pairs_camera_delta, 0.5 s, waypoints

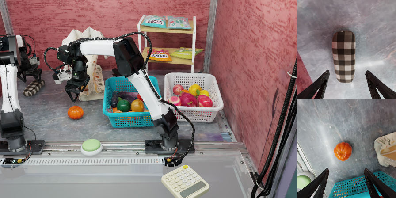R -325 -19 1268, -17 80 58, 19 -55 82, 83. L -633 -100 1504, 6 74 67, 99 7 -16, 84. Camera 761, 0 -86 -52

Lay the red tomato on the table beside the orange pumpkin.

R: position x=+85 y=-36 z=+10 rotation rx=-1.2 ry=-3.8 rz=-6.4 grip=+1 | L: position x=-4 y=-21 z=-16 rotation rx=+0.9 ry=-0.8 rz=+0.3 grip=+1
